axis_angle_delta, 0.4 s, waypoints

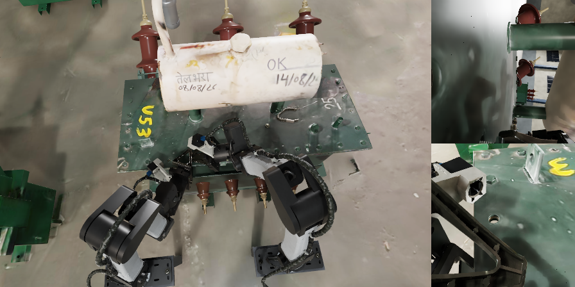R 340 41 22, 10 91 -40, 98 -16 -11, 15. L 337 52 19, 90 -38 -22, 20 -9 98, 77. Camera 58 -22 803, 38 -2 -92, -10 -100 -1

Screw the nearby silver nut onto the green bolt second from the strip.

right position: 0.0 0.0 0.1; rotation: -0.84 0.39 -0.37 0.9; gripper: 0.0
left position: -0.3 0.1 -0.1; rotation: -0.92 -0.33 0.22 0.5; gripper: 7.6
